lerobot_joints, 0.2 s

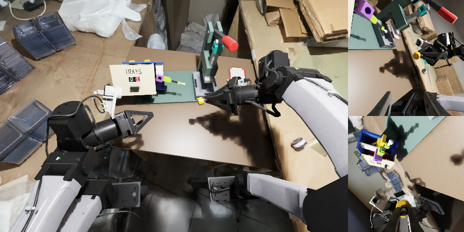R joints -9 79 58 -56 -57 40, 276 -127 179, 25 81 -52, -54 -33 -77, 11. L joints -5 43 22 -3 56 -40, 219 77 190, 44 -87 -23, -34 -40 85, 45. Camera 32 10 599, 41 -4 -91, -6 -100 1
{"right_j1.pos": -8.9, "right_j2.pos": 78.8, "right_j3.pos": 57.9, "right_j4.pos": -55.7, "right_j5.pos": -56.7, "right_j6.pos": 40.1, "right_grip.pos": 12, "left_j1.pos": -4.9, "left_j2.pos": 42.6, "left_j3.pos": 21.7, "left_j4.pos": -2.6, "left_j5.pos": 56.5, "left_j6.pos": -40.4, "left_grip.pos": 49}

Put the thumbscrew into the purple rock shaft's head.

{"right_j1.pos": -4.2, "right_j2.pos": 78.3, "right_j3.pos": 55.4, "right_j4.pos": -54.8, "right_j5.pos": -60.7, "right_j6.pos": 52.1, "right_grip.pos": 0, "left_j1.pos": -6.5, "left_j2.pos": 40.8, "left_j3.pos": 19.0, "left_j4.pos": 2.9, "left_j5.pos": 59.0, "left_j6.pos": -43.3, "left_grip.pos": 49}
